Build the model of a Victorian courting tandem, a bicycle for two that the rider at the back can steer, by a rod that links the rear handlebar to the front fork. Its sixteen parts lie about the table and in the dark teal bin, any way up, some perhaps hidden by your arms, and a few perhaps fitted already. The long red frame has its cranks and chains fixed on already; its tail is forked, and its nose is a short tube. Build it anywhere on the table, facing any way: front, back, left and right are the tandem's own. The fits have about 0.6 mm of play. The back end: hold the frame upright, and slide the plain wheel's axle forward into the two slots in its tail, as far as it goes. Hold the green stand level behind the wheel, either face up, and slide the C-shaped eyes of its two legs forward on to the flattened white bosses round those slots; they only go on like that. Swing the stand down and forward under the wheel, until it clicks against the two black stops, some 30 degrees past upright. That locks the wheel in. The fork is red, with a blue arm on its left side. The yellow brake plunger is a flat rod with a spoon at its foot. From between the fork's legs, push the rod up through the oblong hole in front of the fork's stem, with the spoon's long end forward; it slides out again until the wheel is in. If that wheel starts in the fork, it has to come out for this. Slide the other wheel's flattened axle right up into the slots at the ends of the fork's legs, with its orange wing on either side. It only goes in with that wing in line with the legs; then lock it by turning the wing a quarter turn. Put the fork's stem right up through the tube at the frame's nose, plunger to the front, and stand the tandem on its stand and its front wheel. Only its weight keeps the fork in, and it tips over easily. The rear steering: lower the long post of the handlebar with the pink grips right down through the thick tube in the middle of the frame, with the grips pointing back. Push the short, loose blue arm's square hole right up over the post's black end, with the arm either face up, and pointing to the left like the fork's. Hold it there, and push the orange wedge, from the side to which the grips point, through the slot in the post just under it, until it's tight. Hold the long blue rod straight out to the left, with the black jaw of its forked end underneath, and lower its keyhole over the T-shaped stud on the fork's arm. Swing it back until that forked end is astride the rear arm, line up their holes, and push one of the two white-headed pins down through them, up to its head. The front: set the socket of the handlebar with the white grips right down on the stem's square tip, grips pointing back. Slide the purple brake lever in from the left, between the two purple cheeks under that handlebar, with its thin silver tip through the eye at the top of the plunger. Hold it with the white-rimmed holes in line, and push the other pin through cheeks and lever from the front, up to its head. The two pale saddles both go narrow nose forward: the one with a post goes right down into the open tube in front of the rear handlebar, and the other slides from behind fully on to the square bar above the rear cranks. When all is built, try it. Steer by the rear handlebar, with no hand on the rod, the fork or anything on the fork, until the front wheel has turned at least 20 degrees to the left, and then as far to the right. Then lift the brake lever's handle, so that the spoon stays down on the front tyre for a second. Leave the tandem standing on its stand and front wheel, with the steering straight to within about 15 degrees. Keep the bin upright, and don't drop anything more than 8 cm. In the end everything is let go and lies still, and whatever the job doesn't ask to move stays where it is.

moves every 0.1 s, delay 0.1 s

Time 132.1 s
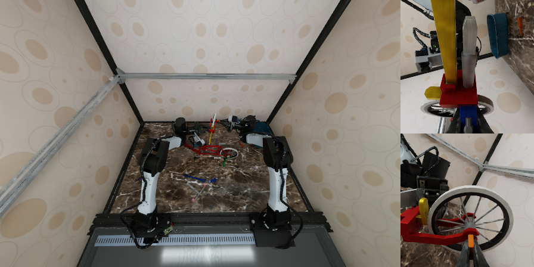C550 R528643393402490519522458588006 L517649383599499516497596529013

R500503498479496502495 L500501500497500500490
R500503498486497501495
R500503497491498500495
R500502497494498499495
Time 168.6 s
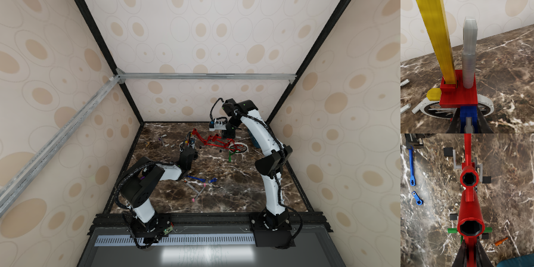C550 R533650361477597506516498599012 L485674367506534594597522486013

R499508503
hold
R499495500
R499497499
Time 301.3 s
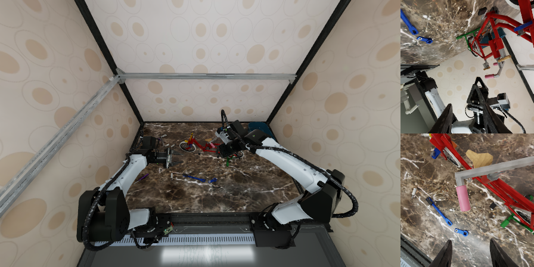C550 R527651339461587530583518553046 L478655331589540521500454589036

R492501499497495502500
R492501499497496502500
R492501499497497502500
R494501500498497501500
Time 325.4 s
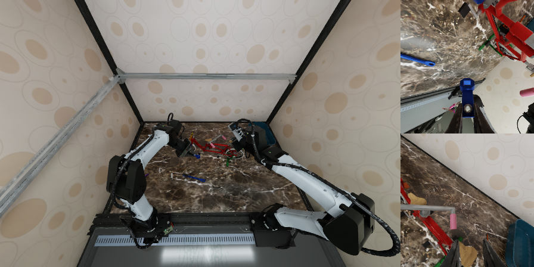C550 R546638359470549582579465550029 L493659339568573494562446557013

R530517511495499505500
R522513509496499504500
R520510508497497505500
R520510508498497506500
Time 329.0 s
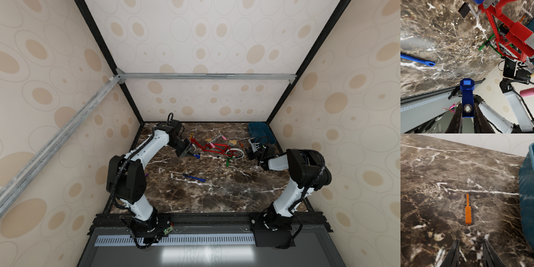C550 R587695375472552580593493537029 L493659339568573494562446557014

R498503505
R498503505
R498503505
R497503504
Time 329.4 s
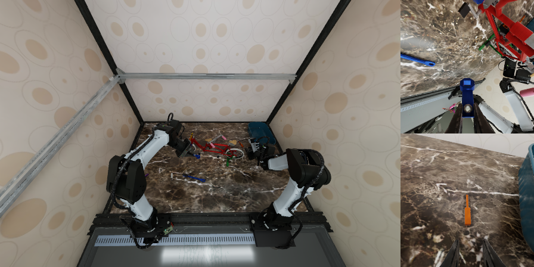C550 R587695375472552581593493537029 L493659339568573494562446557014

R497501502
R497499501
R497499500
R498499500
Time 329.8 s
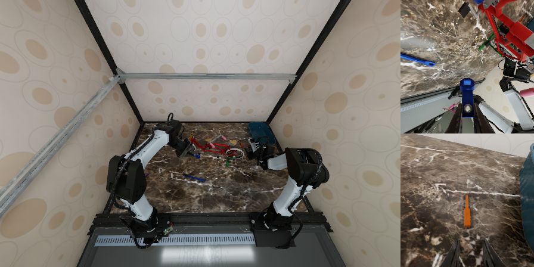C550 R587695376471552581592493537029 L493659339568573494562446557014

hold
hold
hold
hold
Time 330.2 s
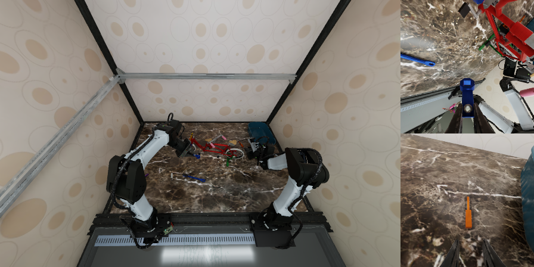C550 R586695376470551581592493538029 L493659339568573494562446557014

R498504505
R496508510499501501500
R494510514
R495509513499501502500
R498506511
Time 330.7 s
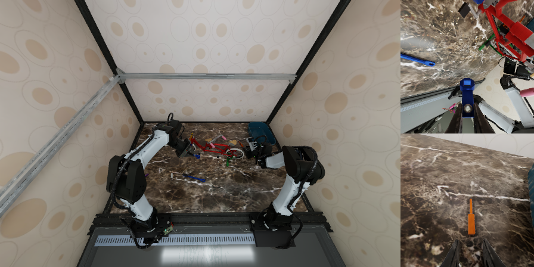C550 R584698379468552580591494540029 L493659339568573494562446557014

R500504510500503501500
R500504508
R500504507
R501504507499503500500
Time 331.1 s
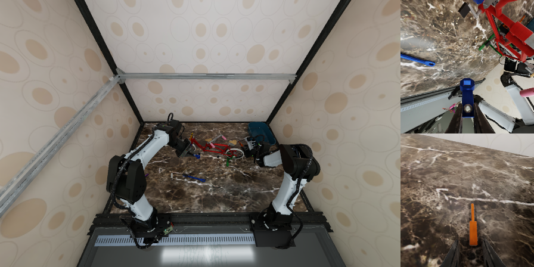C550 R582699382467551579591495541029 L493659339568573494562446557014

R502504508499503500500
R502504508499503500500
R503505504499503500500
R503505501499503500500
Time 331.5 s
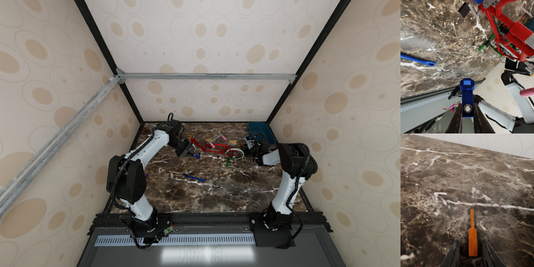C550 R582700385467551580591495541029 L493659339568573494562446557014

R503503500499503500500
R503502500499503500500
R503502500499503500500
R504502500499503500500
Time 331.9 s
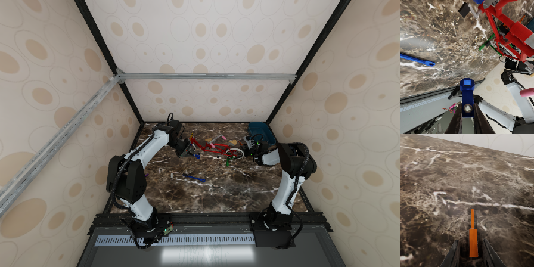C550 R582700385467551580591496540029 L493659339568573494562446557014

R503502500
R502502499
R501501499
hold
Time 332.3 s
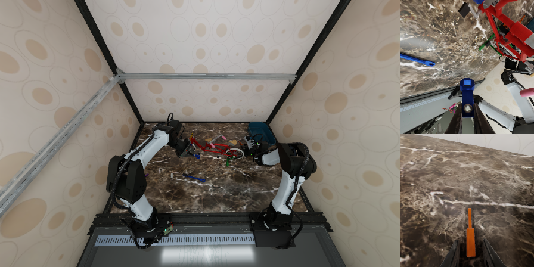C550 R583700385469551580592496538029 L493659339568573494562446557014

hold
hold
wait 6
R500501499500500500471
R500501499500500500471
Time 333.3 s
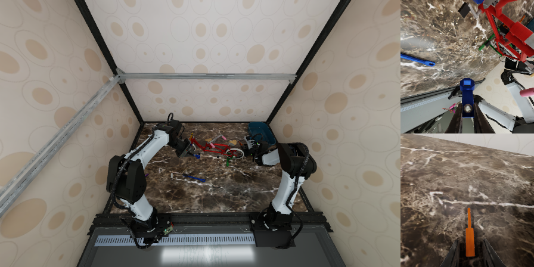C550 R583700385469551580592496538011 L493659339568573494562446557014

R500501499500500500489
R500500500500500500492
R500500500500500500492
R500501500500500500492
R500495500
R500490500
R500485500
R500479500
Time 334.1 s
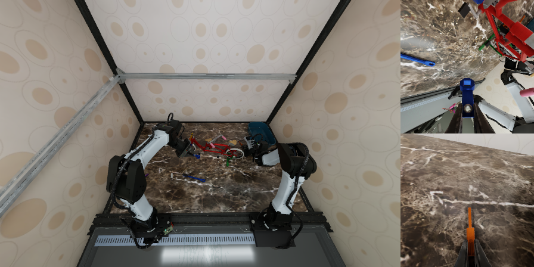C550 R583700385469551580592496538009 L493659339568573494562446557014

R500473500
R500468501
R500474502
R500481502
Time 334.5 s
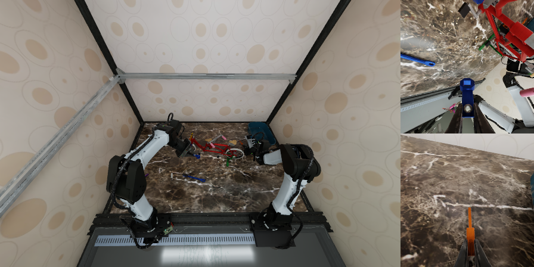C550 R583695384469552580592496538009 L493659339568573494562446557014

R500487502
R500488503
R500486504
R501485504
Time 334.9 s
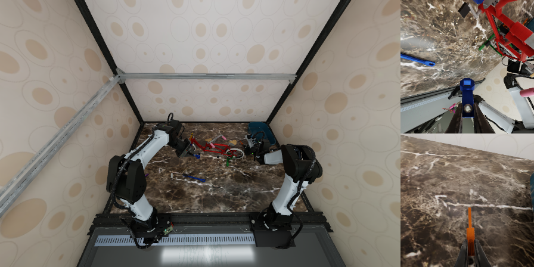C550 R582696383469553579592497538009 L493659339568573494562446557014

R501485505
R501487505
R501492504
R501498502
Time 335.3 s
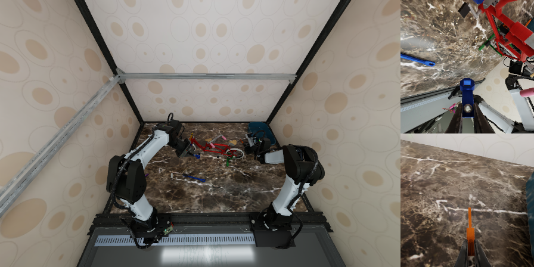C550 R582692385469551580592496538009 L493659339568573494562446557014

hold
hold
hold
L500501501503502500490
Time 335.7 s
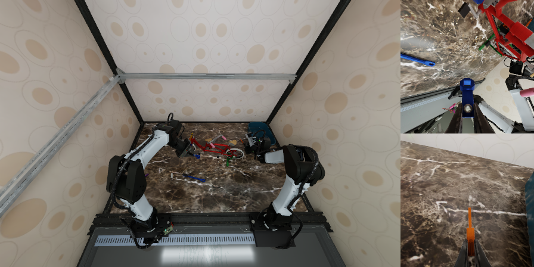C550 R582692385469551580592496538009 L493659339568573494562446557013

L500502502506503500490
L500503503510505499490
L500505503513506499490
L499506505517507499490
L499506507520508500490
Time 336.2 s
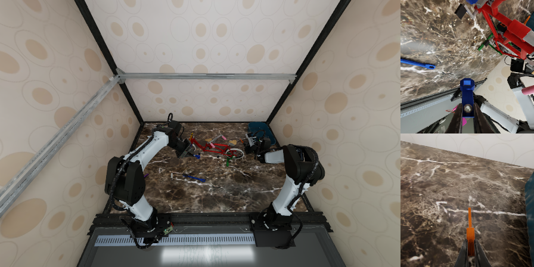C550 R582692385469551580592496538009 L493660339569572497563442551013

L499506509524510500490
L500506511526511500490
L500506512528511500490
L500505512530511500490
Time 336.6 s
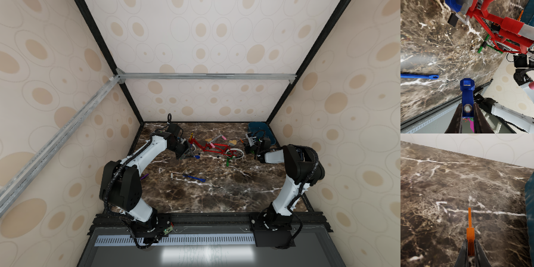C550 R582692385469551580592496538009 L493662339569572504567434534013

L500503513531511500490
L500501514532511501490
L500500515532511501490
L500500514532511502490
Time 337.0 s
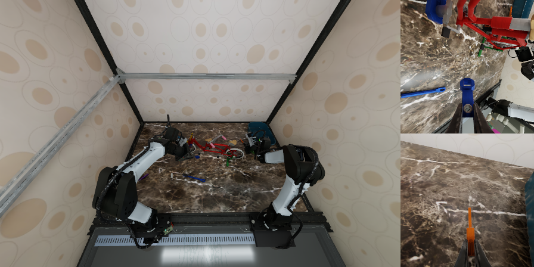C550 R582692385469551580592496538009 L492664340570569515569428508013

L500499513532511502490
L500498514533510502490
L500496513534510503490
L500495513534510503490
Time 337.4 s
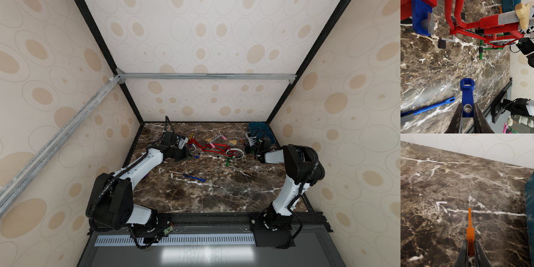C550 R582692385469551580592496538009 L491666340571566525570431484013

L500493513535509503490
L500492513535509503490
L499492513535508504490
L500490513535508504490
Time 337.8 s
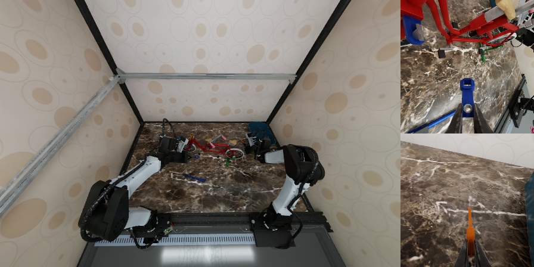C550 R582692385469551580592496538009 L490667339572561533570438464013

L500489513536508505490
L500488512536507505490
L500487512536507505490
L500486512536506505490
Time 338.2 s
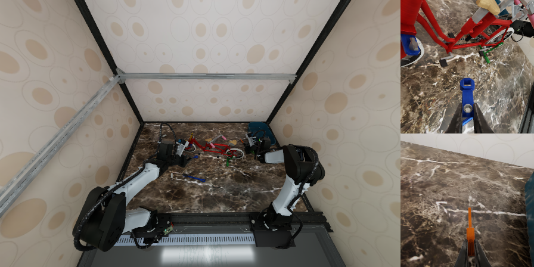C550 R582692385469551580592496538009 L489668339572555542569453444013

L500485512537505506490
L500484511537505506490
L501484512537504506490
L502482513537504506490
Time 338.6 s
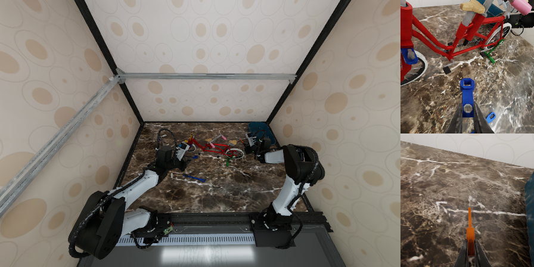C550 R582692385469551580592496538009 L488669338572548551567474430013

L504483514538503506490
L505484516538503506490
L511491521534502505490
L516498527530500504490
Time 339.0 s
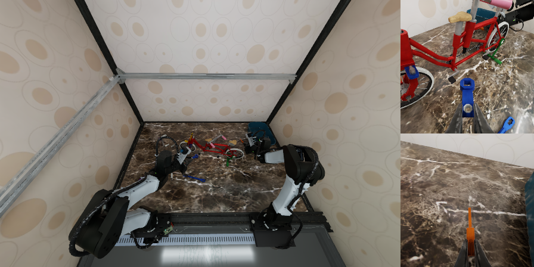C550 R582692385469551580592496538009 L490670340572537559563500422013

L521503530524499502490
L522505530520498500490
L515494526517497498490
L515490526517497496490
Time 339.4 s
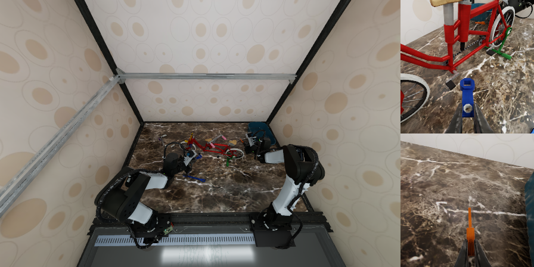C550 R582692385469551580592496538009 L495680343571537559561509421013

L515487525516497495490
L515492522514498496490
L513494519511498496490
L511491518511498496490
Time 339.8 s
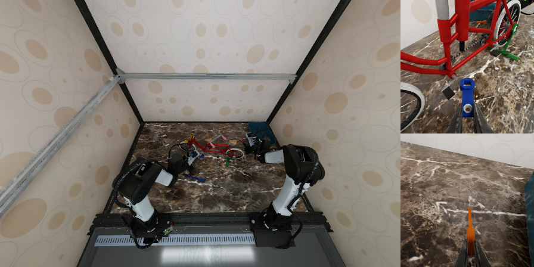C550 R582692385469551580592496538009 L500684347571534561561513422013

L510491517511498496490
L509491514510498496490
L508490514509498496490
L509488515508498496490
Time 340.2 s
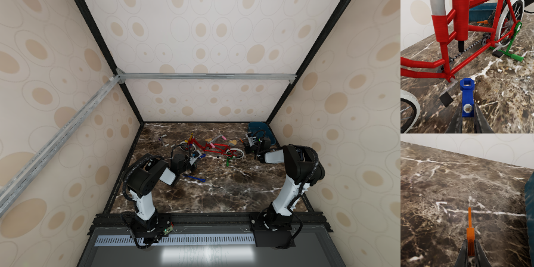C550 R582692385469551580592496538009 L502686349572532562561514422013

L509486516508498496490
L509488515508498497490
L508490513507498497490
L506491511506498497490
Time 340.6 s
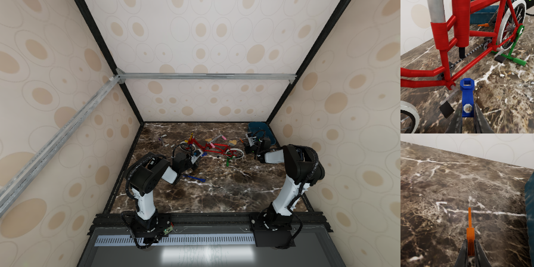C550 R582692385469551580592496538009 L504685352572530563561516422013

L504490510506498497490
L502490509506497497490
L502491508506498497490
L502491508506498497490
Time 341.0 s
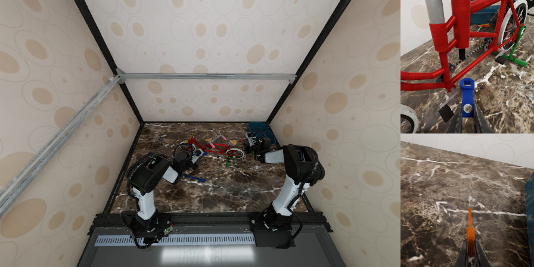C550 R582692385469551580592496538009 L505685352572530563561516423014

L502491508506498497490
L502490507505498497490
L502489506505499497490
L502491504504499498490
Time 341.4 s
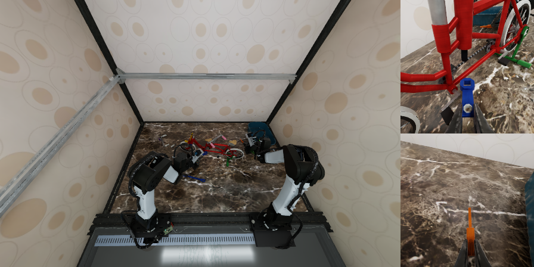C550 R582692385469551580592496538009 L505684353571528565562517424014

L501495502
hold
hold
L500502499
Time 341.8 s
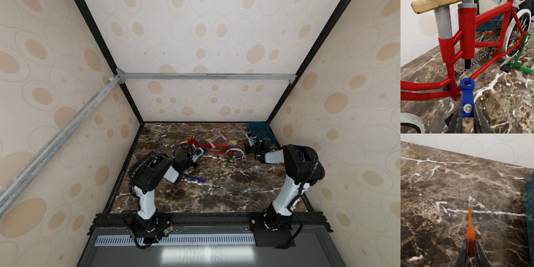C550 R582692385469551580592496538009 L505682354571524566563519425014

L500503499
L500502499
L499502499
L500502499
L499502499
hold
L500502499
L503502502
L507503505
L507502506
L508502507499500500490
L506502507
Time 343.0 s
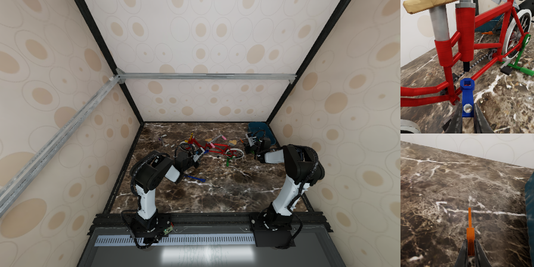C550 R582692385469551580592496538009 L507682356571524566563519425014

L507504507
L507505507
L507505507
L506505507497500500490
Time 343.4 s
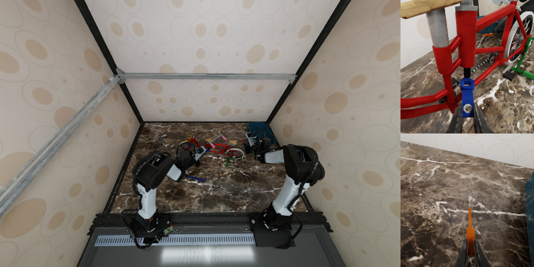C550 R582692385469551580592496538009 L510682358572523566563519425014

L505504506
L503504504
L501504501
L501504500
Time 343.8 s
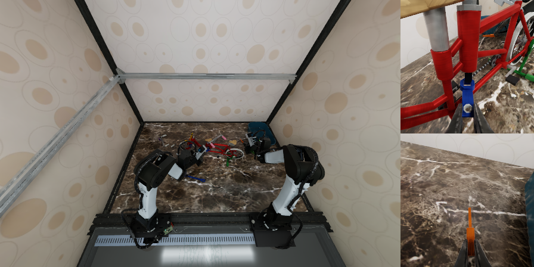C550 R582692385469551580592496538009 L511682359572523566563518425014

L501504500
L501504500
L501503500
hold
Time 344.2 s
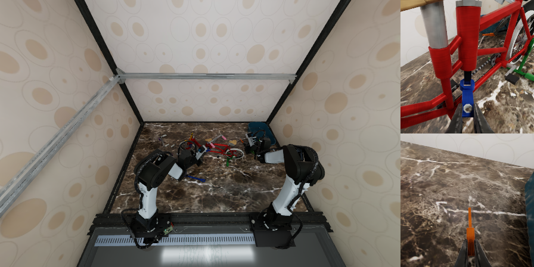C550 R582692385469551580592496538009 L511683359572525565563517424014

hold
hold
hold
hold
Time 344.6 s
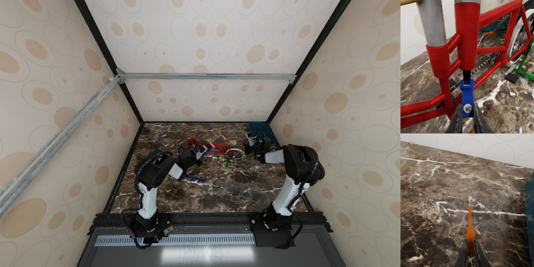C550 R582692385469551580592496538009 L511683359572525565563517424014

L500499501
L500497501
L500496500
L500495500
L500495500
L500494500
L500492501
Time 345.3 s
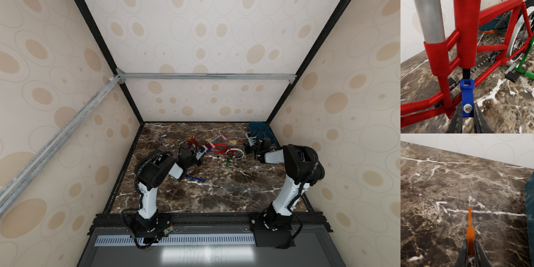C550 R582692385469551580592496538009 L511684359572527565563516424014

L500492501
L500492501
L500492501
L500492501
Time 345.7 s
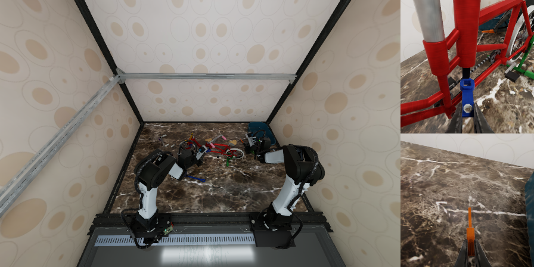C550 R582692385469551580592496538009 L511684359571527565563516424014

L500492501
L500493501
L500496500
hold
hold
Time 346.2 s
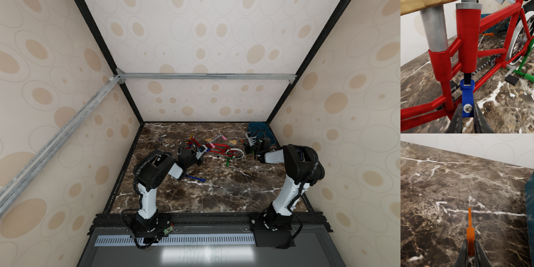C550 R582692385469551580592496538009 L511682359572525565563517424014

hold
L500499500
L501498500
L501498500
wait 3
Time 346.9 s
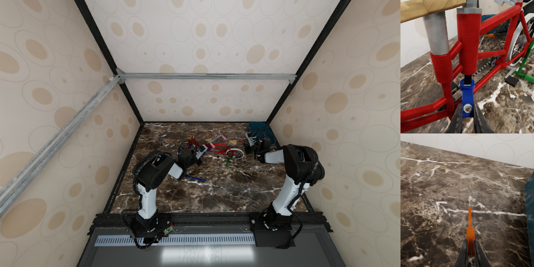C550 R582692385469551580592496538009 L511682359572525565563517424014

hold
hold
hold
L500497500
L501496500
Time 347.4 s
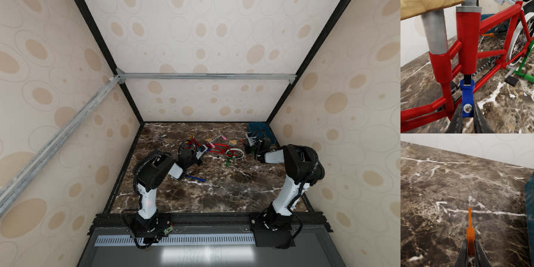C550 R582692385469551580592496538009 L511682359572525565563517424014

L501496500
L501498500
hold
hold
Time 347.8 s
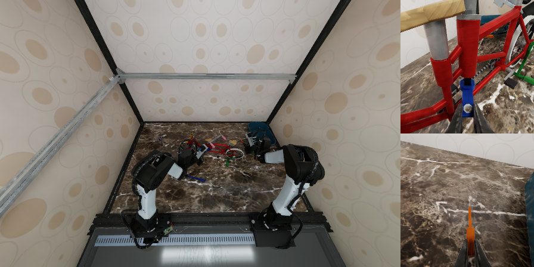C550 R582692385469551580592496538009 L511681359572525565563517424014

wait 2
L500498500
L501495499
L501493499
L502491500
L502493500
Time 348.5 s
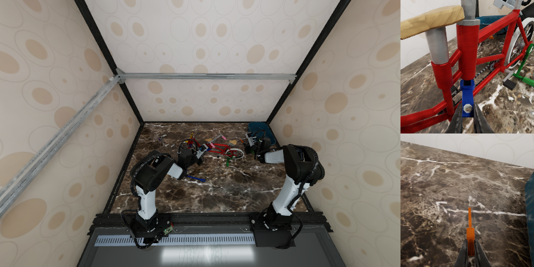C550 R582692385469551580592496538009 L512679359572525565563517424014

L501494500
L501495499
L501494500
L501496500
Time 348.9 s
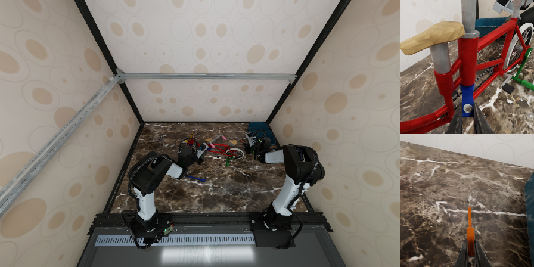C550 R582692385469551580592496538009 L512676359572525565563517424014

hold
hold
hold
hold
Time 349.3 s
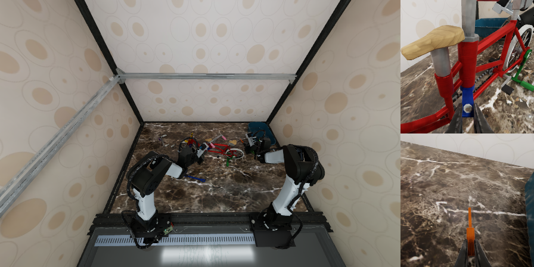C550 R582692385469551580592496538009 L512676359572525565563517424014

hold
R501491498
R502481496
R503466492
R503451488
R495437487507499499492
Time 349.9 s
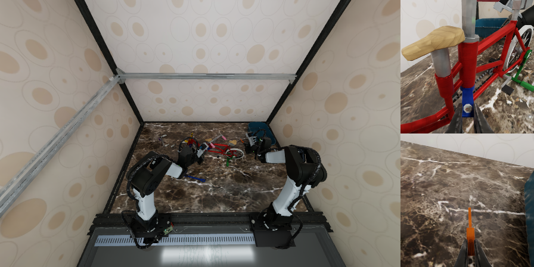C550 R582686383469552580592496538009 L512676359572525565563517424014

R488436485511498499492
R476441483515497500492
R468449480517497501492
R464453480520497502492
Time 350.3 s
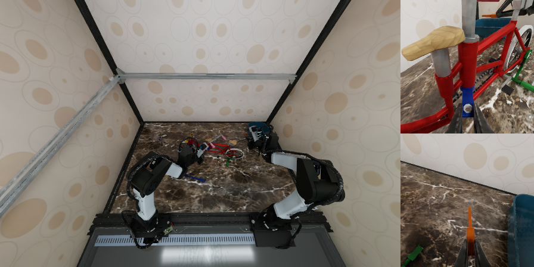C550 R576666380466539586591489541009 L512676359572525565563517424014

R468448483524499504492
R471441482527500507492
R473436479529500509492
R473434472529499511492
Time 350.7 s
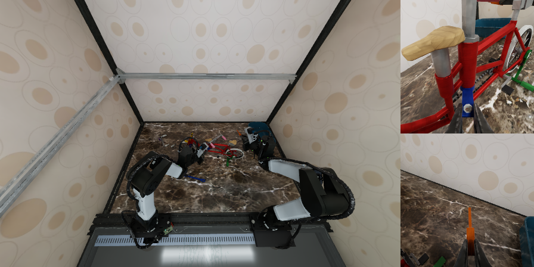C550 R565657374460523589588485544009 L512676359572525565563517424014

R473434467528499513492
R475444465523498514492
R477453465518497514492
R481463466513496514492
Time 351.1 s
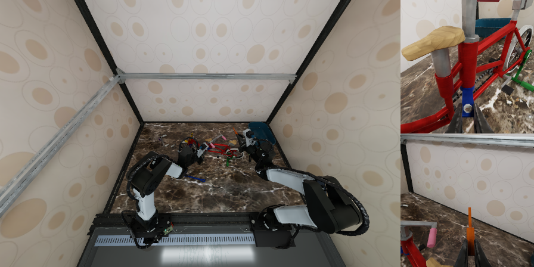C550 R552641363451496587586484548009 L512676359572525565563517424014

R480483469504495511492
R479500473496494509492
R483509480493495506492
R486522486487496503492
